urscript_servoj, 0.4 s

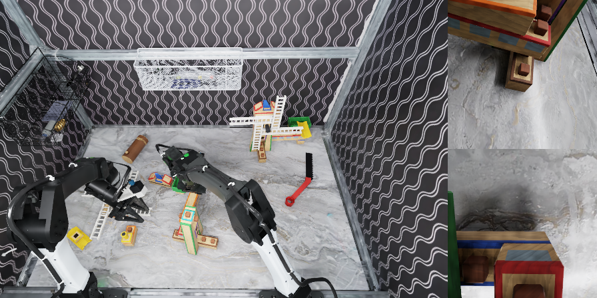R joints 45 131 115 -65 13 55, 368 7 73, 24 -5 -97, -20 -98 0, 32. L joints 7 107 70 -80 50 101, 247 180 113, -30 -76 -57, -93 10 34, 45. Camera -101 -108 914, 62 1 -79, 1 -100 -1
servoj([0.7836, 2.2874, 2.0061, -1.1352, 0.2190, 0.9596]) # right
rq_move(170) # right
servoj([0.1272, 1.8731, 1.2210, -1.4049, 0.8766, 1.7699]) # left
rq_move(133) # left

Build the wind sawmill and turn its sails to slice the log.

servoj([0.7798, 2.2857, 1.9771, -1.1138, 0.2192, 0.9561]) # right
rq_move(255) # right
rq_move(132) # left
